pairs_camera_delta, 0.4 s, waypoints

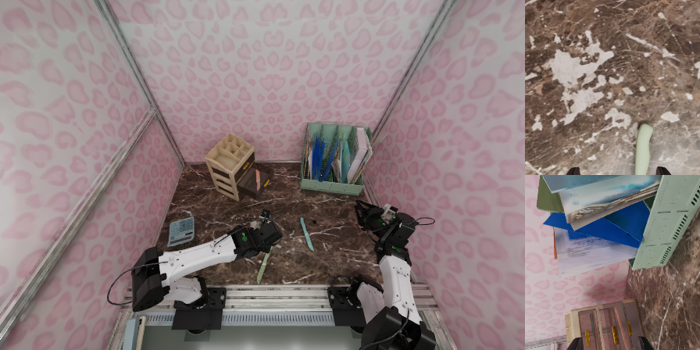R 398 126 770, -26 -56 79, 8 80 59, 33. L -3 253 765, 16 14 98, 95 25 -19, 46. Camera 898, -2 -63 -77

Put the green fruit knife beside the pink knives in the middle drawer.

R: position x=+0 y=+0 z=+0 grip=+1 | L: position x=+0 y=+72 z=-35 rotation rx=-1.6 ry=+3.3 rz=+2.8 grip=+1
